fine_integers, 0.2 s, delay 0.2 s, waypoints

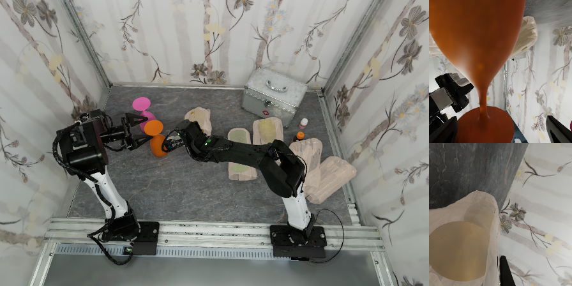R 380 100 156, 85 19 -49, 40 37 84, 4. L 374 281 147, 37 -92 -13, 93 38 -3, 94. Camera -190 9 951, 53 0 -85, 2 -100 1
38023,10004,15581,11271,19083,8925,371,37399,28132,14702,9765,14969,-8988,9362

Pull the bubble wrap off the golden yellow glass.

38190,10299,17224,11563,19785,8348,0,37456,29119,21112,10308,14796,-8204,9378
